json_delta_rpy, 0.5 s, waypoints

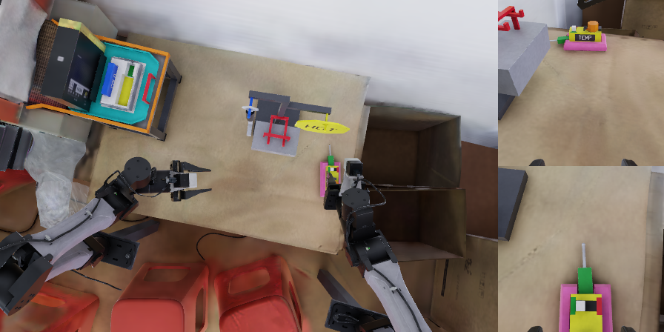R 380 -195 114, 67 20 -72, 27 -96 -2, 46. L 275 141 132, 30 -90 -31, -95 -31 0, 46. Camera 290 26 1010, 6 2 -100, 28 -96 0

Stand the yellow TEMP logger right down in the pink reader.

{"right": {"position": {"x": 8.9, "y": -7.5, "z": -28.0}, "rotation": {"roll": -2.0, "pitch": 3.3, "yaw": -0.7}, "grip": 0.51}, "left": {"position": {"x": 0.0, "y": 0.0, "z": 0.2}}}
